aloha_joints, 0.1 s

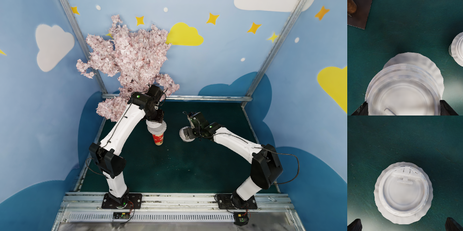R joints 40 95 71 -31 8 12, 361 -75 150, 54 21 -82, 35 -93 -1, 91. L joints -26 103 116 -80 -8 -13, 364 149 272, 39 -6 -92, -19 -98 -2, 72. Camera -120 60 895, 63 -2 -78, 0 -100 3
[-0.448, 1.797, 2.021, -1.400, -0.136, -0.227, 0.78, 0.701, 1.654, 1.240, -0.546, 0.146, 0.217, 0.99]

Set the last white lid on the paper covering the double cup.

[-0.447, 1.808, 1.933, -1.309, -0.083, -0.182, 0.72, 0.701, 1.654, 1.240, -0.546, 0.146, 0.217, 1.00]
